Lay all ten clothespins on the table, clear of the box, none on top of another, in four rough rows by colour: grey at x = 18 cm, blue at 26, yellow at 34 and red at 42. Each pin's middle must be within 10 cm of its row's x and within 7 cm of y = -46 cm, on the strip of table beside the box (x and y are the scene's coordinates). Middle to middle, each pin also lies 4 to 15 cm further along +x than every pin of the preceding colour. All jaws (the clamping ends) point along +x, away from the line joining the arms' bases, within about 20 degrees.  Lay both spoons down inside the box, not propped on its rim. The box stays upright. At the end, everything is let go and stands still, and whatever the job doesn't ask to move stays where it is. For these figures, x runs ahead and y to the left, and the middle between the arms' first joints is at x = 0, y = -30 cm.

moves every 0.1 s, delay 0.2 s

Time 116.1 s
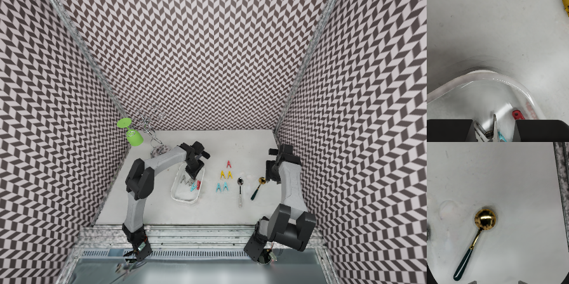C550 R573691338507596528598498481048 L465713355519598501575486435008

L502509500502499502500
L502506500502500500500
L501504499
L501503497
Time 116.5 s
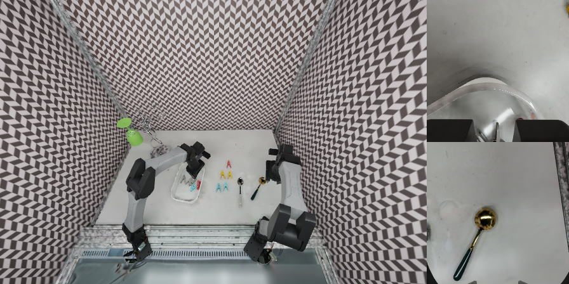C550 R573691338507596528598498481048 L466715356519598504575488435008

L500501497
L500501498
L500501498
L500501498
L500500498
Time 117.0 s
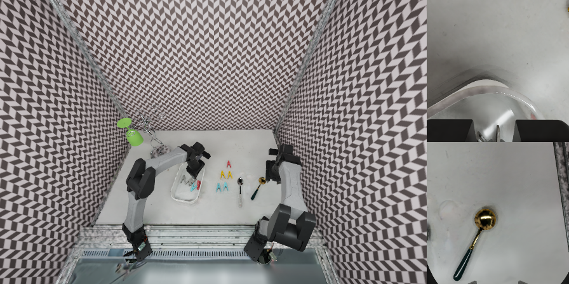C550 R573691338507596528598498481048 L466716357520598504575488435008

L501499498
L502498499
L502498499
L501498500
